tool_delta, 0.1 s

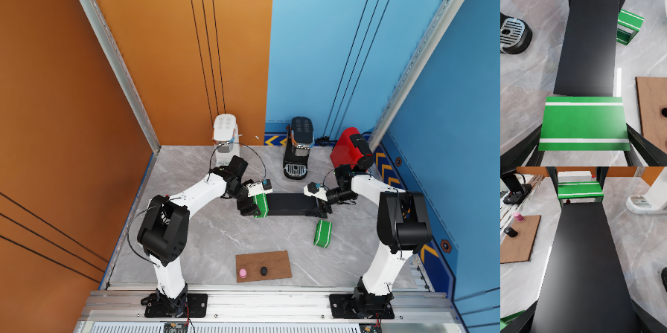R 224 788 459, -80 59 2, 2 -1 100, 81. L 23 766 454, 58 81 5, 11 -2 -99, 88. Camera 877, 0 76 64, 100 0 0

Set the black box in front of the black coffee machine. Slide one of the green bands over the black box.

R500500500500500500458 L498495505500501500459
